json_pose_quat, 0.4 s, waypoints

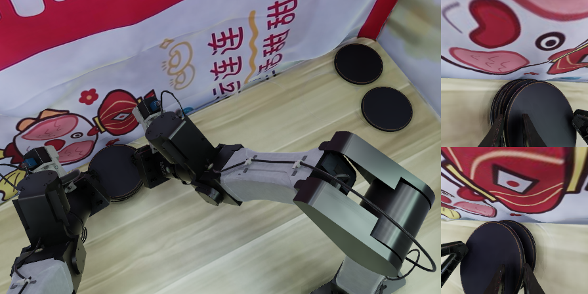R 394 -6 70, 63 44 -64, 17 -88 -44, 21. L 402 96 67, 68 -35 -64, -7 -91 42, 22. Camera 54 5 817, 35 -19 -92, -47 -88 0
{"right": {"position": [0.394, -0.006, 0.070], "rotation": [0.241, -0.906, 0.001, -0.348], "gripper": 0.021}, "left": {"position": [0.402, 0.096, 0.067], "rotation": [0.213, 0.905, 0.047, 0.366], "gripper": 0.022}}

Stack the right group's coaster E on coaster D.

{"right": {"position": [0.407, 0.018, 0.086], "rotation": [0.264, -0.891, -0.003, -0.368]}, "left": {"position": [0.394, 0.077, 0.058], "rotation": [0.256, 0.905, 0.007, 0.340]}}
